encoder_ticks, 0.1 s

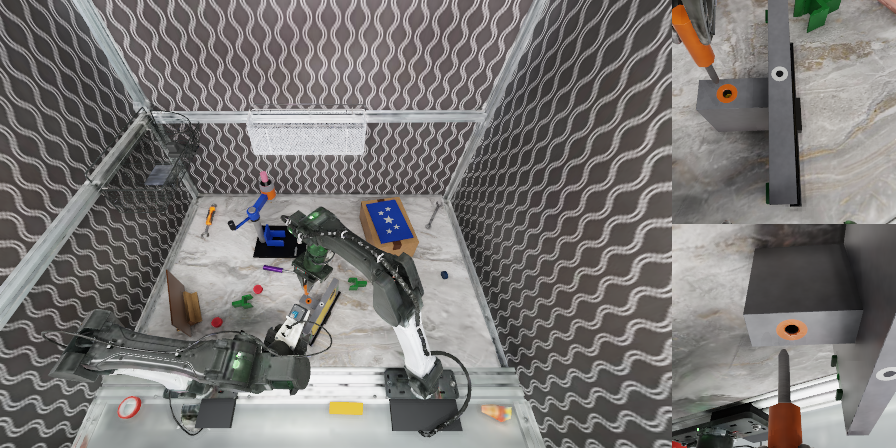R joints 45 121 113 -87 -23 76, 228 19 153, -33 23 -92, -53 -85 -3, 14. L joints -94 71 51 -45 -42 -55, 95 27 168, 64 -35 -69, -48 -88 -1, 44. Camera -105 -61 883, 62 0 -79, 0 -100 1
2563,3422,3338,1063,1784,2911,14,977,2860,2628,1535,1573,1419,44

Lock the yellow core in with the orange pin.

2560,3427,3331,1060,1792,2915,7,977,2860,2628,1535,1573,1419,44
